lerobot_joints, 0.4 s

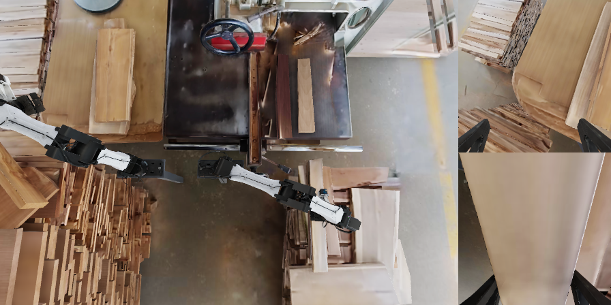R joints -113 168 139 -61 0 -112, -198 -661 -128, 0 1 -100, -2 -100 -1, 73. L joints 67 93 95 -61 18 42, 202 526 260, 47 34 -82, 39 -91 -15, 95. Camera -112 -217 1087, 17 0 -98, 1 -100 0
{"right_j1.pos": -112.6, "right_j2.pos": 168.2, "right_j3.pos": 139.1, "right_j4.pos": -61.1, "right_j5.pos": 0.1, "right_j6.pos": -111.7, "right_grip.pos": 77, "left_j1.pos": 67.0, "left_j2.pos": 92.9, "left_j3.pos": 94.9, "left_j4.pos": -60.9, "left_j5.pos": 17.7, "left_j6.pos": 41.5, "left_grip.pos": 100}

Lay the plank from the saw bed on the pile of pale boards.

{"right_j1.pos": -112.1, "right_j2.pos": 168.9, "right_j3.pos": 140.6, "right_j4.pos": -60.9, "right_j5.pos": -0.3, "right_j6.pos": -111.7, "right_grip.pos": 100, "left_j1.pos": 67.0, "left_j2.pos": 92.9, "left_j3.pos": 94.9, "left_j4.pos": -60.9, "left_j5.pos": 17.7, "left_j6.pos": 41.5, "left_grip.pos": 100}
